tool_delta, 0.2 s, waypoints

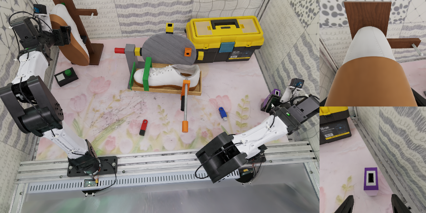R 464 684 400, 30 55 78, 93 0 -36, 57. L -429 550 674, 9 30 95, 100 0 -9, 78. Camera 833, -2 88 48, 100 2 0

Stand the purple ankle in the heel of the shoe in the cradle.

R500500500500500500501 L490501500501497499460
